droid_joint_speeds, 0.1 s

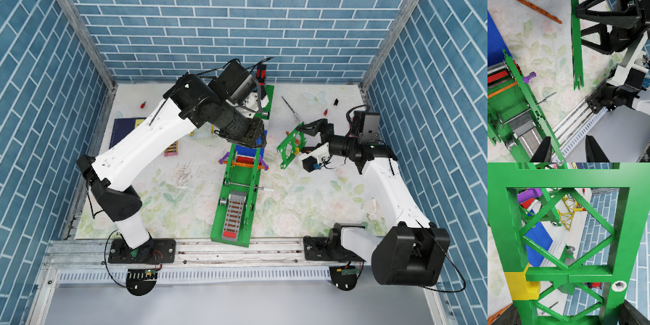R joints -3 62 46 -29 -51 -117, 285 -186 228, 48 76 -44, 40 26 88, 78. L joints -52 100 119 -77 16 -27, 209 -41 327, 10 -57 -82, -53 -73 44, 31. Camera -171 13 890, 49 -3 -87, -1 -100 2

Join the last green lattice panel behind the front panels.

[0.35, -0.25, -0.08, 0.07, 0.34, 0.36, 0.60, 0.00, 0.00, 0.00, 0.00, 0.00, 0.00, 0.67]
